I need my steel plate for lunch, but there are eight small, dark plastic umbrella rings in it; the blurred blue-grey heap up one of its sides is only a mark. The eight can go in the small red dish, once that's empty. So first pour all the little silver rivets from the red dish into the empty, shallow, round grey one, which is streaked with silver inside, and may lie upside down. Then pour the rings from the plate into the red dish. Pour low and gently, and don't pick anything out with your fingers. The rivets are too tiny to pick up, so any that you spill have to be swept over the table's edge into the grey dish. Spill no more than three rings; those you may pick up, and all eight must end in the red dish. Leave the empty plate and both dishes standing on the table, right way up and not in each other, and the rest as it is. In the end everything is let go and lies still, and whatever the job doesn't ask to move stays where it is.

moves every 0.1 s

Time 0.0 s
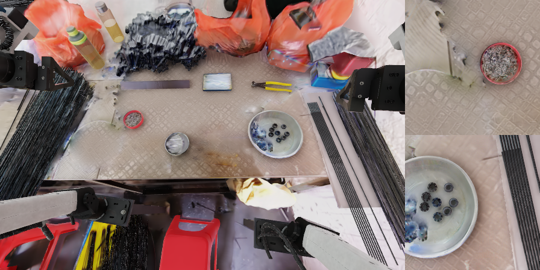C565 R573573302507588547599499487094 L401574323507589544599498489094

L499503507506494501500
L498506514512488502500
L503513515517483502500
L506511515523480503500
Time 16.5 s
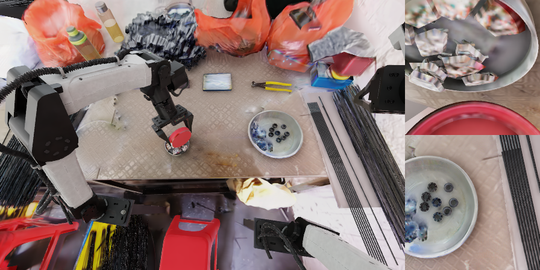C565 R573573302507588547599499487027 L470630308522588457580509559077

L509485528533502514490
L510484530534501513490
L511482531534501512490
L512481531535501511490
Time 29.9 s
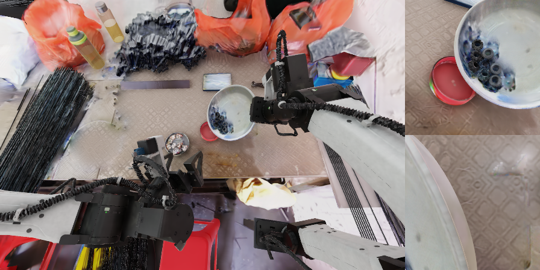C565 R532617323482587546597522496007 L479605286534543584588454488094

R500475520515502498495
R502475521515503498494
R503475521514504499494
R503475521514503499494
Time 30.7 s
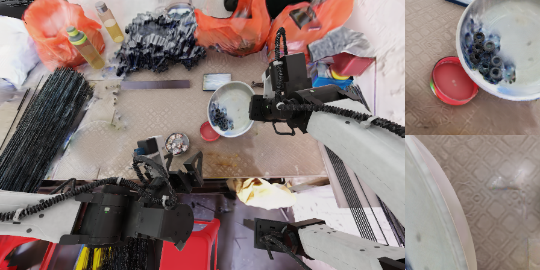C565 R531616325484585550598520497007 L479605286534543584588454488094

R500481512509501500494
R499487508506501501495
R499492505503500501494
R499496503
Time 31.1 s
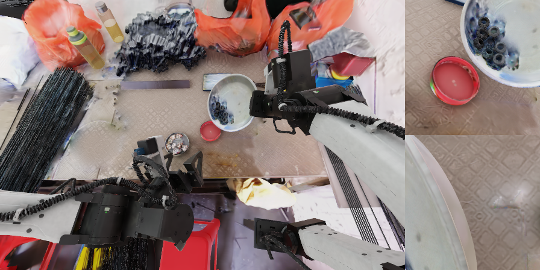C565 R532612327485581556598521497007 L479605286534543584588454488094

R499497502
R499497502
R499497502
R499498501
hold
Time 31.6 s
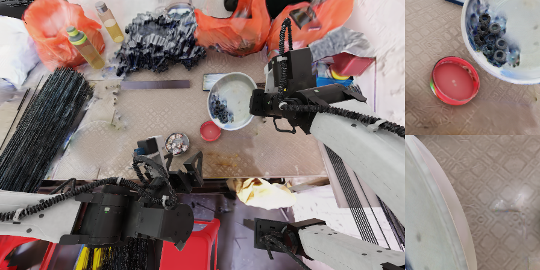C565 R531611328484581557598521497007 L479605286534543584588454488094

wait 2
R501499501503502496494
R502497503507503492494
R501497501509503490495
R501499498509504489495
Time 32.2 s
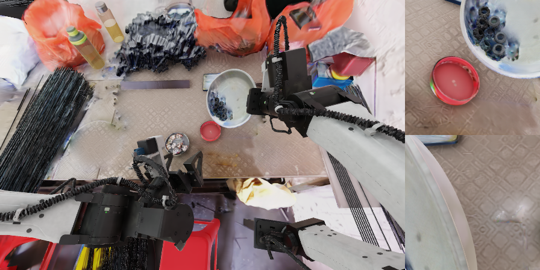C565 R530608329488577562599516499007 L479605286534543584588454488094

R503504494507504489495
R503508493505505489495
R504507492505505489494
R503505492505505489495
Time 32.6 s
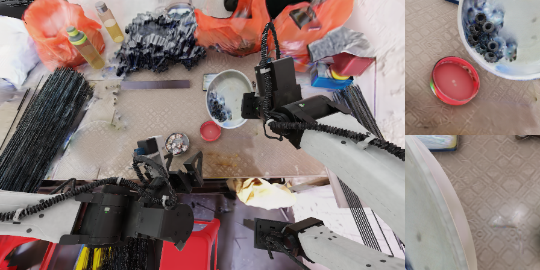C565 R527608327495574567600508499007 L479605286534543584588454488094

R503503492506505489495
R504503492506505490495
R505503492506506489495
R505503491505506489495
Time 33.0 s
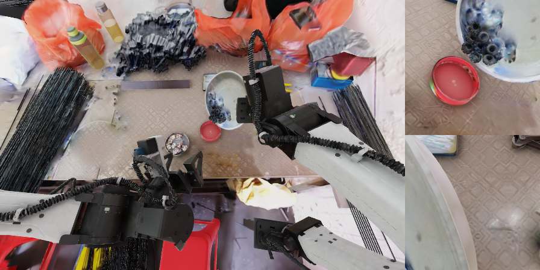C565 R525607326500570572600500500007 L479605286534543584588454488094

R505501491506506489495
R505500491506506489495
R506500491506506488495
R506500491506507488495
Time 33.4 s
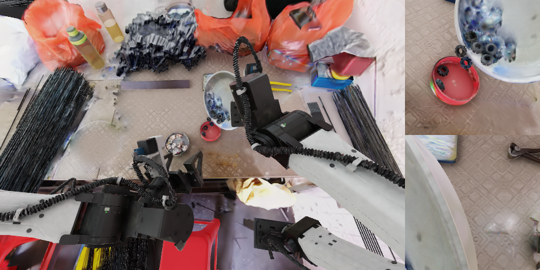C565 R523605324505566575600493499007 L479605286534543584588454488094

R507500491506507488495
R508500490506507487495
R508498490507507486495
R508497490508507485495
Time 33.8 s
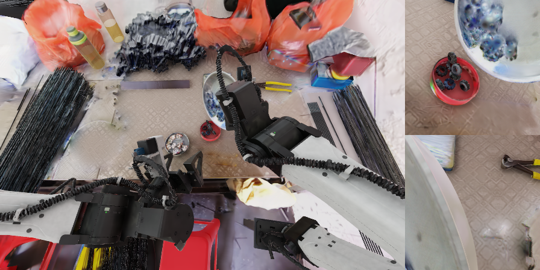C565 R519602322511560579599484498007 L479605286534543584588454488094

R507496489509507485495
R506496488509506484495
R505504488504503487495
R504512488498500490495
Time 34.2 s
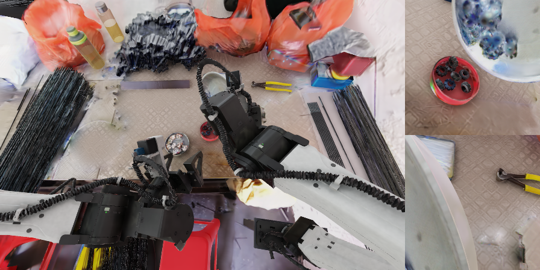C565 R516600319515553583597477497007 L479605286534543584588454488094

R518511493492499497495
R529509496487498503495
R537509496483498510495
R537510494481498515495
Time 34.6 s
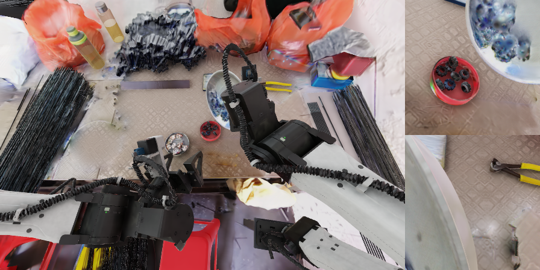C565 R523599320512559580598482498007 L479605286534543584588454488094

R528512491480495518495
R523515489479493520495
R521519486478493521495
R519520484478492523495
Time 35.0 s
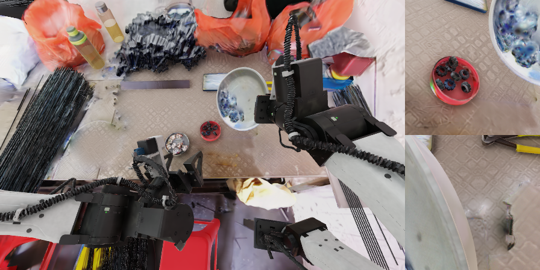C565 R537600321499573569600505495007 L479605286534543584588454488094

R517522482478492524495
R515524482478492525495
R512528481478491525495
R511533480477491526495
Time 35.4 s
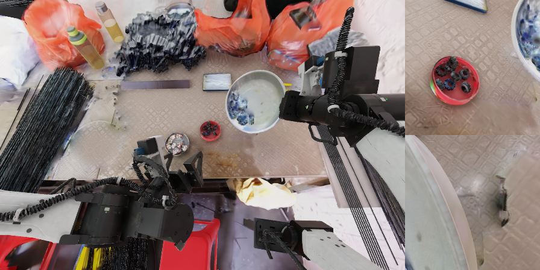C565 R548604319483580558596526492007 L479605286534543584588454488094

R510534478478491528495
R510533478479492529495
R509532478480493530495
R508532477481493530495
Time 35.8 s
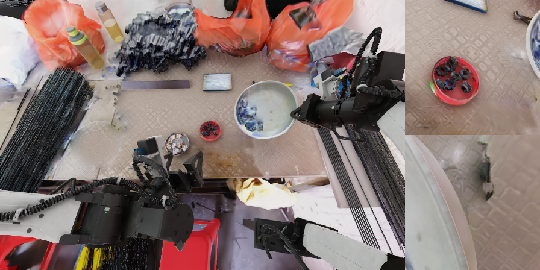C565 R557611317468583546590542486007 L479605286534543584588454488094

R508534477482494529495
R508535477483495529495
R500528479486495525495
R499528481489496522495
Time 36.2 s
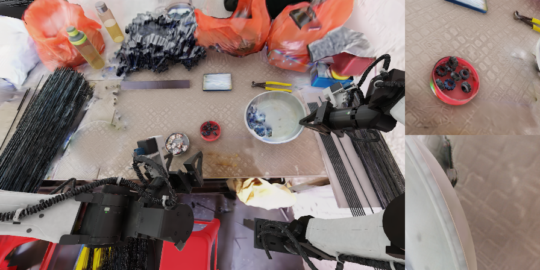C565 R569623316453581536580556479007 L479605286534543584588454488094

R499528483492496519495
R501531485492497519495
R500529485492498517495
R496526485493499515495
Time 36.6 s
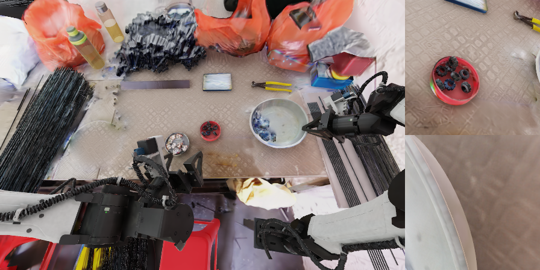C565 R574631315448579532577560477007 L479605286534543584588454488094

R491522486495499513495
R490520487495499512495
R488521486494499512495
R486521484493500512495
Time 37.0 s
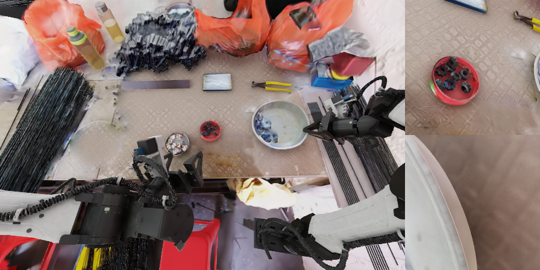C565 R577635315449579533577559478007 L479605286534543584588454488094

R484517483493500512495
R482516481492500513495
R479518477490500514495
R477521475489500516495
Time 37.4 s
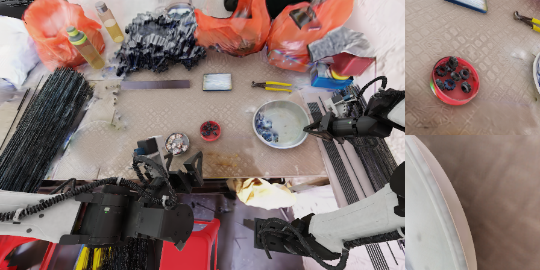C565 R578637316449579534578559478007 L479605286534543584588454488094

R476522474488501516495
R477521474488501516495
R477517475489501515495
R478516476489500514495
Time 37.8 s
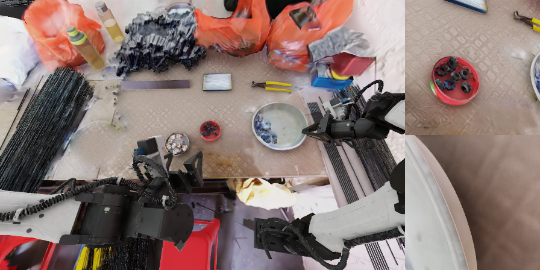C565 R578639316448579533577560477007 L479605286534543584588454488094

R478515477490500514495
R478515477489500514495
R478515477489500514495
R478515477489500514495
R481512478490500512495
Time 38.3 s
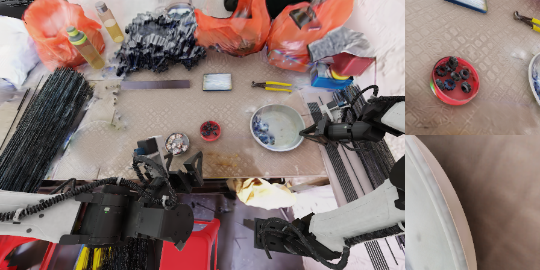C565 R575642314443576531572564475007 L479605286534543584588454488094

R485507481492500508495
R491502486494499505495
R495500491496499502495
R497499494497499501495
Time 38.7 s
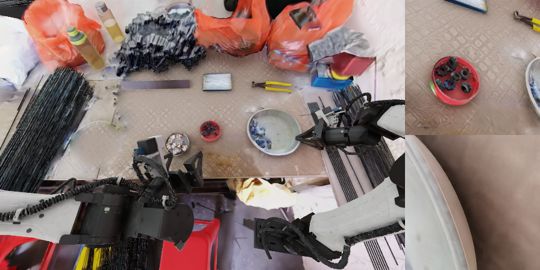C565 R572643311439574528569567473007 L479605286534543584588454488094

R499499496
R500500497
hold
hold
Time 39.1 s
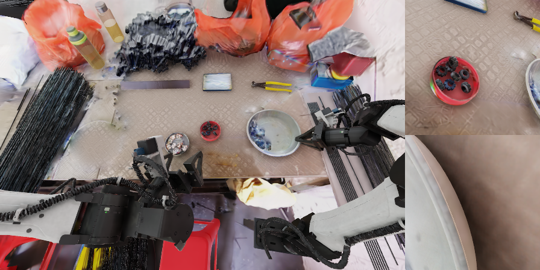C565 R572643310438574527569567472007 L479605286534543584588454488094

hold
hold
R501500500499501499535
R501500500499501499535
R501500501500501499523
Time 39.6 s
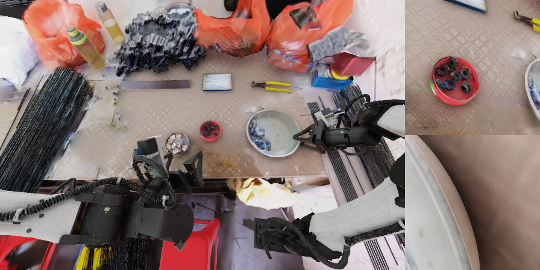C565 R572643309438574526568567471039 L479605286534543584588454488094

R502500502
R502500502
R502500502
R504492496499499500500
R506483490498498500500
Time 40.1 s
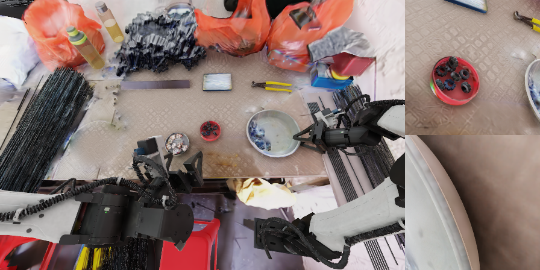C565 R572642309438574525568567470039 L479605286534543584588454488094

R509475488498498501500
R512468490
R512460493502497500500
R511454493503497500500
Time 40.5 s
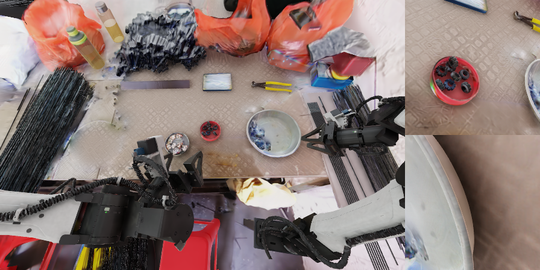C565 R577637306437575522567566466039 L479605286534543584588454488094

R510449499505498499500
R509447503507499498500
R504459503506499498500
R499472501505498499500
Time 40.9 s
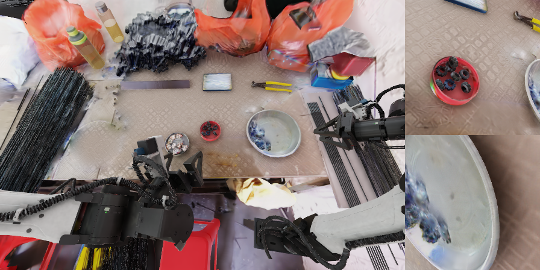C565 R580626307439575525568566468039 L479605286534543584588454488094

R496483499503498500500
R497487500503498500500
R499487502504498499500
R499487503505498499500
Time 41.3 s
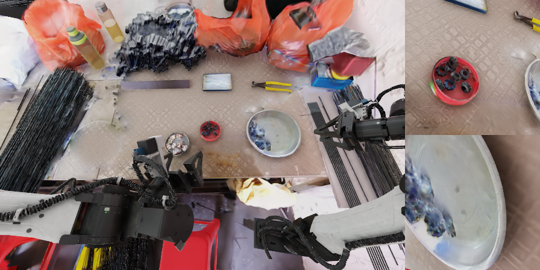C565 R580625306438575524568566468039 L479605286534543584588454488094

R500488503505499499500
R500491503504499499500
R499494503
R499497502
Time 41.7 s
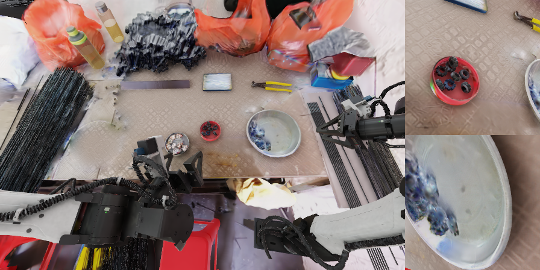C565 R580622306439575525569566471039 L479605286534543584588454488094

R499499502
R499499502
R499499502
R499499502
hold
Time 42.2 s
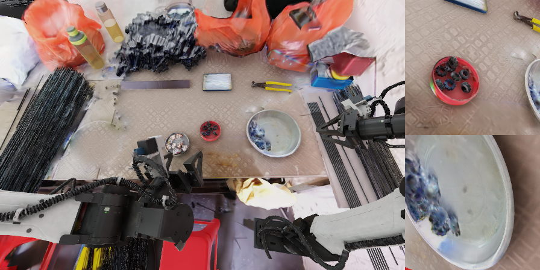C565 R580622306439575526569566471039 L479605286534543584588454488094

hold
hold
hold
hold
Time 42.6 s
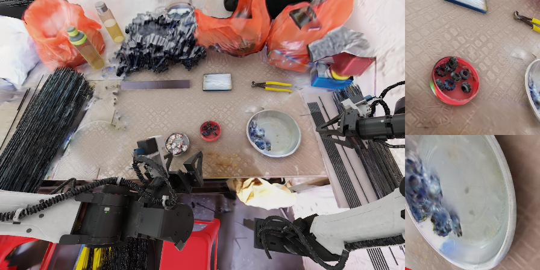C565 R579622307439575526569567471039 L479605286534543584588454488094

hold
hold
hold
hold
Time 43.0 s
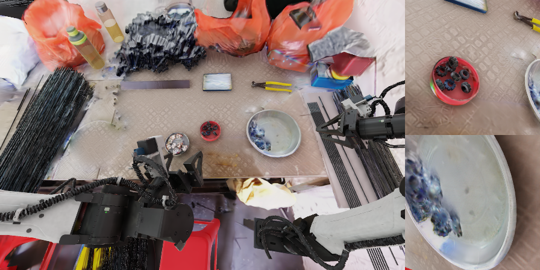C565 R580622307439575526569567471039 L479605286534543584588454488094

hold
hold
hold
hold
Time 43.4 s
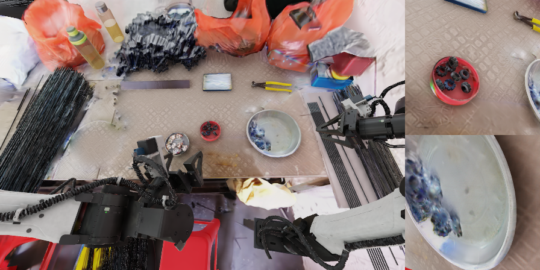C565 R580622307439575526569567471039 L479605286534543584588454488094

hold
hold
hold
hold
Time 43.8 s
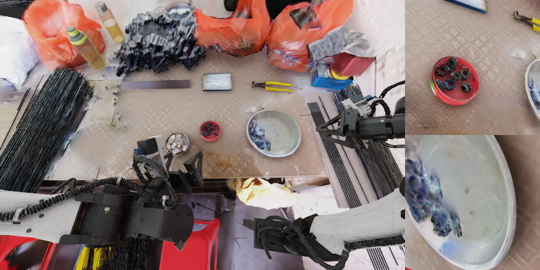C565 R580622307439575526569567471039 L479605286534543584588454488094

done
